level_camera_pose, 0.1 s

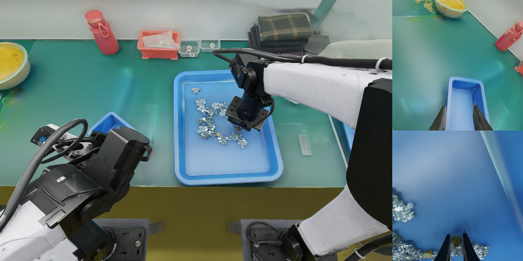R 133 532 255, -1 100 2, 88 2 -48, 13. L -249 428 166, -57 48 66, 58 -33 74, 31. Camera 557, 0 91 41, 100 0 0
R533633314499600502588502452013 L438607292443548566558467574031

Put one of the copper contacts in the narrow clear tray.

R533629313497600506588505452000 L438607292443548566558467574032
